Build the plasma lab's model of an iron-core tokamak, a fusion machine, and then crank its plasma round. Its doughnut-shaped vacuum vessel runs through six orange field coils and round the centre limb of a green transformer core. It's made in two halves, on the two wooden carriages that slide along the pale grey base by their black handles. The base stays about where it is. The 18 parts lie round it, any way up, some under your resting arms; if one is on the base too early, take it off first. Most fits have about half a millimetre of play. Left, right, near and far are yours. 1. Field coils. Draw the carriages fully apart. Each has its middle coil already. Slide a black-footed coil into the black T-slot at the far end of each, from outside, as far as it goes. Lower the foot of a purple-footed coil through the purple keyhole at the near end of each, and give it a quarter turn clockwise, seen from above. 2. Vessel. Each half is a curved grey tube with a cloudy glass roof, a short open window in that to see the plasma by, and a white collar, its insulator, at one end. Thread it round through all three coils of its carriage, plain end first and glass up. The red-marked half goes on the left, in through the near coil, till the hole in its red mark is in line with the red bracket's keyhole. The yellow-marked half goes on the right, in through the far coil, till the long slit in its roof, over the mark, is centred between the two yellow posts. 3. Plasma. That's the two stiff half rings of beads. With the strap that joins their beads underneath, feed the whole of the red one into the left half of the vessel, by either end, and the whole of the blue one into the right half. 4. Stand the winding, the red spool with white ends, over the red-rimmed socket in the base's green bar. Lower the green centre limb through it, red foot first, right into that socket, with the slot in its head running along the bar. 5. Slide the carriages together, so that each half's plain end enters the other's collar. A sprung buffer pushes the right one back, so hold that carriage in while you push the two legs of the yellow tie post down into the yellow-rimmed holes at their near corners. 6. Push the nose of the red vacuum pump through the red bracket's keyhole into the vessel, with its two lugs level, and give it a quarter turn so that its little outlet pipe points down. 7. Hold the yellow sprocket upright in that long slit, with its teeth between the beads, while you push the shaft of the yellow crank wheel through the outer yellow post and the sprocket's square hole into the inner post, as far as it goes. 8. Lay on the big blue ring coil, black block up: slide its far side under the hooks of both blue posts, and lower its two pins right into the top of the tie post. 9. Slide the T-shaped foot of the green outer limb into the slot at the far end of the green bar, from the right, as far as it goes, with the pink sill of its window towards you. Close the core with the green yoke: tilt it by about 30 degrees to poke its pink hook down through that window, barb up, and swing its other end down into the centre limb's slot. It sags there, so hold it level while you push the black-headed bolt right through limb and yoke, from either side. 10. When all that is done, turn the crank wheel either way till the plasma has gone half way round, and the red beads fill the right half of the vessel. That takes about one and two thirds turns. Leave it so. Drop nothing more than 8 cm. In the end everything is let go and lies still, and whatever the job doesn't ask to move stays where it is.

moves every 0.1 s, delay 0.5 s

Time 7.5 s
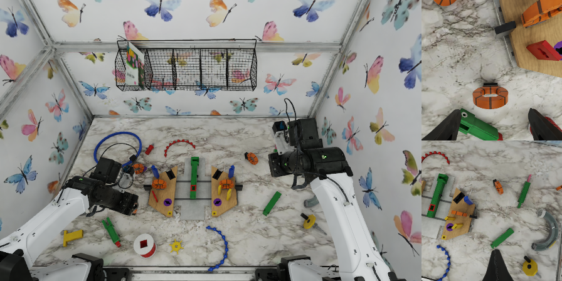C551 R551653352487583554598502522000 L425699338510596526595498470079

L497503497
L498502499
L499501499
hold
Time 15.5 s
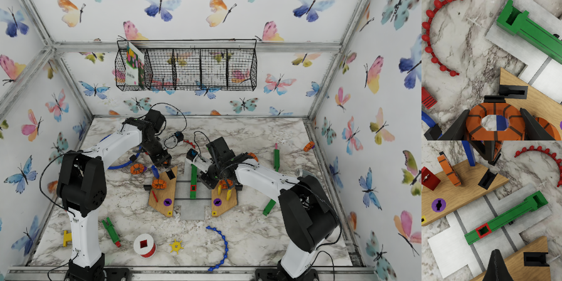C551 R492695364448581528549501587000 L453700385520597516554503416058

L504502500499502498490
L504503499499502498490
L504503499499502498490
L504502499499502498490
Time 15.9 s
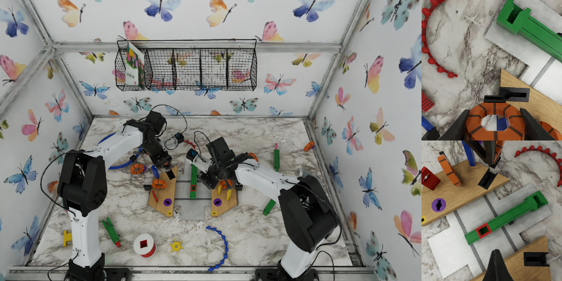C551 R492695364448581528549501587000 L453702385520597517554503416058

L503501499
L502501499
hold
hold
hold
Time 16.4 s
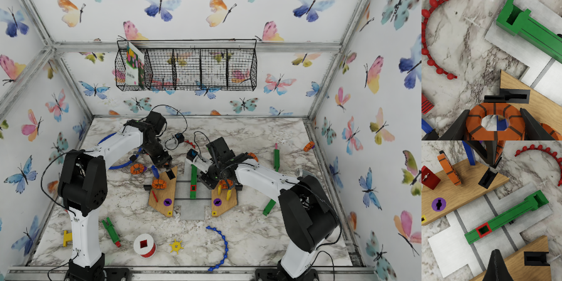C551 R492695363448581528549501587000 L454702386521596516553503415058

hold
L499501499
L499503497499500499490
L499505497
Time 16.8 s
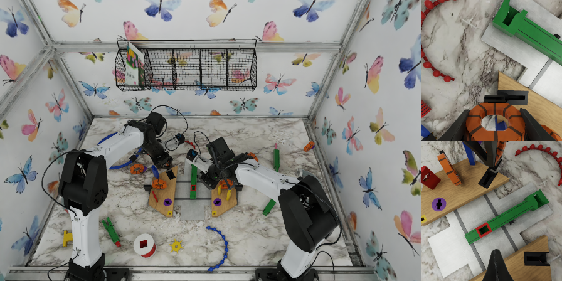C551 R492695363448581528549501587000 L454703385522596515552502415058

L499505497
L499505499
L499505500
L498504500
L498503500
L498502500
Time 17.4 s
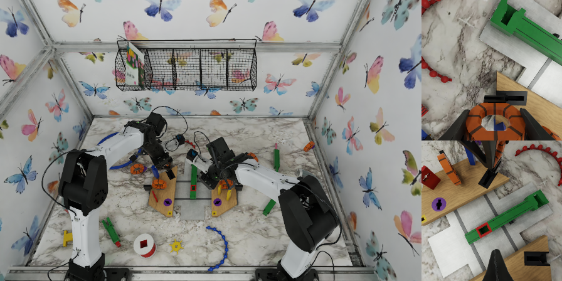C551 R492695363448581528549501587000 L455704385523596514552500415058

L498502500
L498502499
L498502499
L499502499
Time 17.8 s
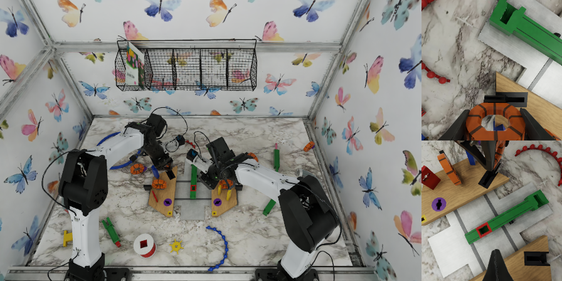C551 R492695363448581528549501587000 L455705385523596515552501414058

hold
hold
hold
L499501500
L498502500
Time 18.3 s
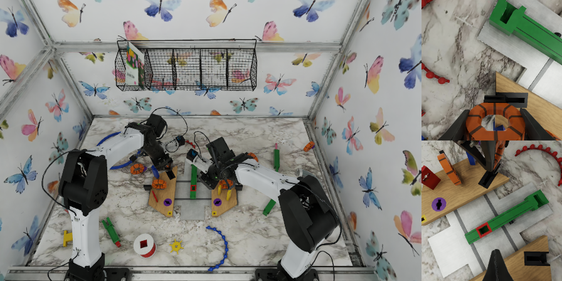C551 R492695363448581528549501587000 L455705384523596514552500414058

L498503500
L499504500
L500504501
L500504501
L500503501
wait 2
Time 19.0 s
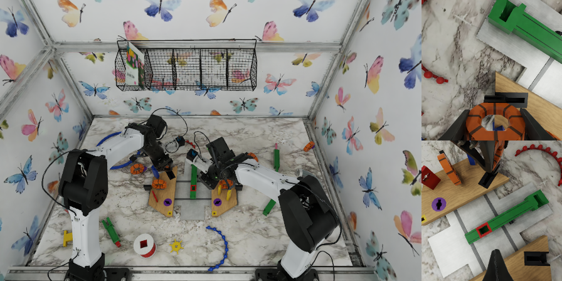C551 R492695363448581528549501587000 L454706384523596514552500414058

hold
hold
L500502501
L500504501
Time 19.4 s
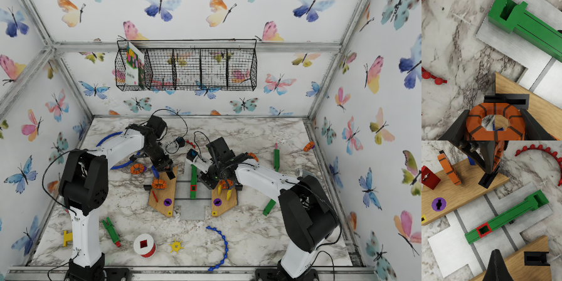C551 R492695363448581528549501587000 L455707384523596514552500414058

L500504501
L500504500
hold
L501500499
L501500498
L501500497
L501500498
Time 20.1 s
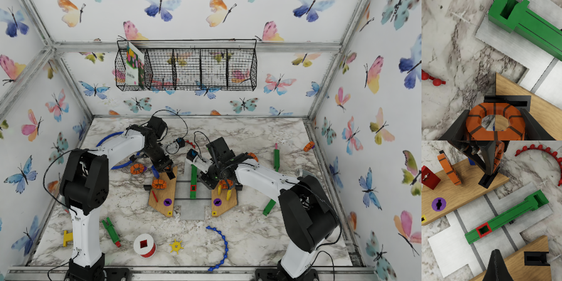C551 R492695363448581528549501587000 L455708384523596514552500414058

L500500498
L500500498
L500500498
L500500498
L499500498
L499500498
L499500498
L501500497
L502500495
L502500494
L502500494
L503500493
L504500491
L504500492
L503500492
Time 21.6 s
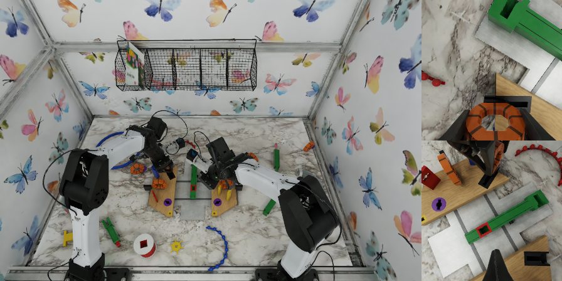C551 R492695363448581528549501587000 L455708384523596515552501414058

L502500492
L502500492
L502500492
L501500492
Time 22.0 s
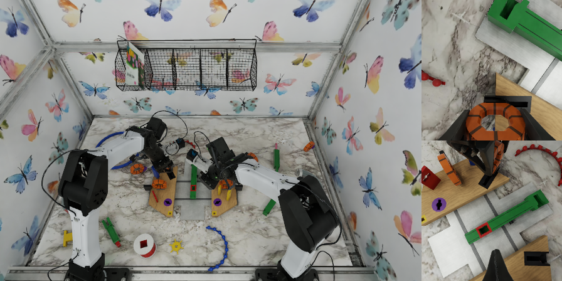C551 R492695363448581528549501587000 L455708384524596516552501414058

L500500493
L499500494
L498500495
L498500496
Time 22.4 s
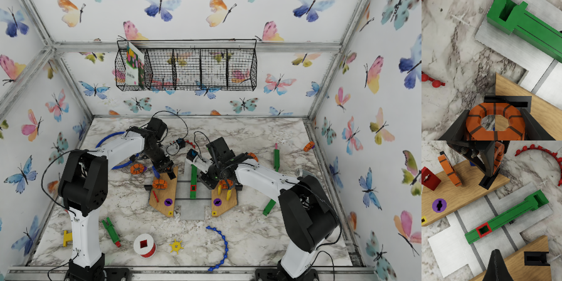C551 R492695363448581528549501587000 L455708384524596516552502414058

L498500496
L498500497
L498500498
L498500498
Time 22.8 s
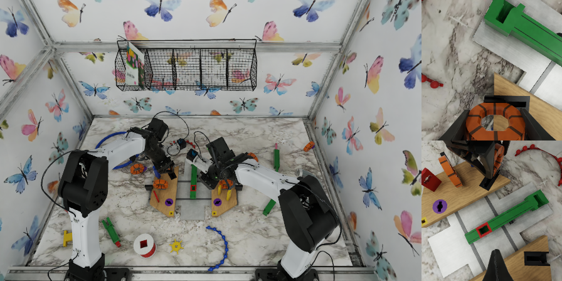C551 R492695363448581528549501587000 L456708384524596516552502415058

L498500498
L498500498
L498500498
L498500498
L498500498
L498500498
L498500498
L498500498
L498500498
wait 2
L501500499501500501490
L502500498502500502490
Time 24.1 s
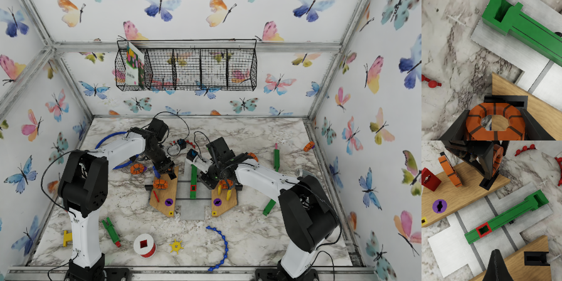C551 R492695363448581528549501587000 L456708383523596515552501415058

L502500498500500501490
L503500497499500500490
L503500497497500498490
L503500498496500497490
L504500499499500498490
L505500499501500500490
